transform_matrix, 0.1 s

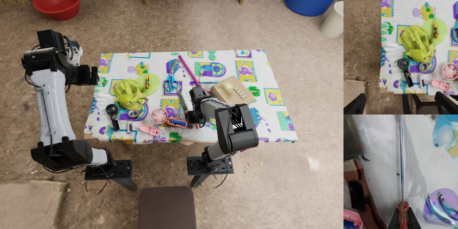R 227 -193 10, 16 -2 -99, 5 -100 2, 12. L 278 270 312, 47 -1 -88, -1 -100 1, 95. Camera -190 -35 885, 47 -3 -88, -5 -100 1
right matrix: 0.986 0.050 0.160 0.227 0.053 -0.998 -0.017 -0.193 0.159 0.025 -0.987 0.010; gripper: 0.012
left matrix: 0.884 -0.006 0.468 0.278 -0.003 -1.000 -0.008 0.270 0.468 0.006 -0.884 0.312; gripper: 0.095

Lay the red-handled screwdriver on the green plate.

right matrix: 0.986 0.058 0.153 0.221 0.058 -0.998 0.002 -0.191 0.153 0.007 -0.988 0.021; gripper: 0.000
